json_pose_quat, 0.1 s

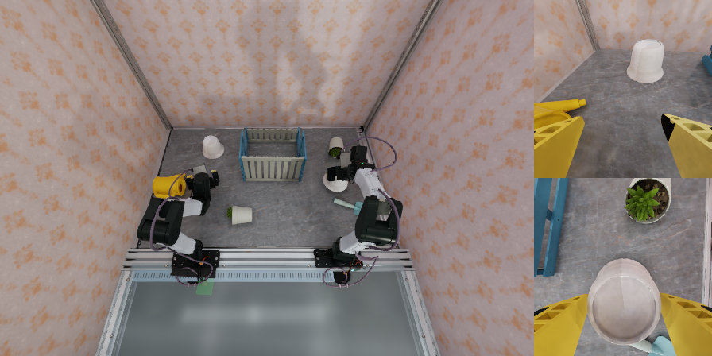R 364 -346 101, 47 5 -88, 11 -99 0, 86. L 376 315 79, 87 28 -41, 29 -96 -5, 93. Camera -160 -4 985, 50 0 -87, 0 -100 -1
{"right": {"position": [0.364, -0.346, 0.101], "rotation": [0.014, -0.968, -0.051, -0.244], "gripper": 0.086}, "left": {"position": [0.376, 0.315, 0.079], "rotation": [0.101, -0.833, -0.107, -0.533], "gripper": 0.093}}

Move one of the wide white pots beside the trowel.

{"right": {"rotation": [0.014, -0.968, -0.054, -0.245], "gripper": 0.075}}
